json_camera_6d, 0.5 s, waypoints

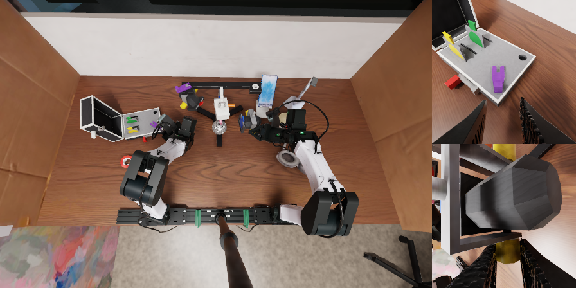R 163 -51 799, -70 -14 70, 68 14 72, 22. L -244 -77 887, -68 -36 64, 63 -73 25, 32. Camera 902, 2 -33 -94
{"right": {"position": [0.163, -0.051, 0.799], "rotation": [0.196, -0.981, 0.001, 0.685, 0.137, 0.716], "gripper": 0.022}, "left": {"position": [-0.244, -0.077, 0.887], "rotation": [-0.377, -0.576, -0.726, 0.632, -0.733, 0.253], "gripper": 0.032}}

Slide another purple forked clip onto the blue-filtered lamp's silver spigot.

{"right": {"position": [0.165, -0.125, 0.833], "rotation": [0.101, -0.995, -0.015, 0.668, 0.056, 0.742], "gripper": 0.000}, "left": {"position": [-0.259, -0.078, 0.894], "rotation": [-0.360, -0.560, -0.746, 0.604, -0.749, 0.271], "gripper": 0.032}}
